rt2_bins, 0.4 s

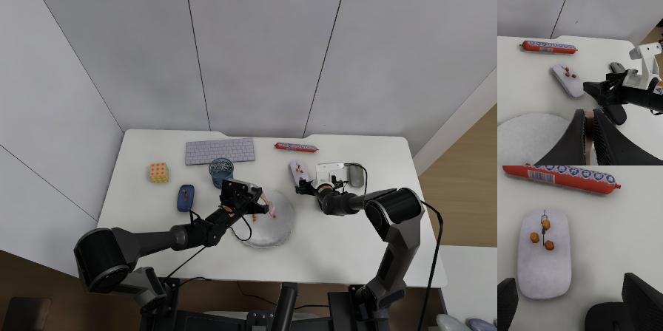R 397 -183 68, 74 11 -67, 16 -99 1, 79. L 273 23 220, 70 -59 -40, -41 -79 45, 5. Camera -109 46 1029, 50 1 -86, 2 -100 0

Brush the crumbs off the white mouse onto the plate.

0 125 139 127 129 130 131 50 128 128 128 128 128 128 255
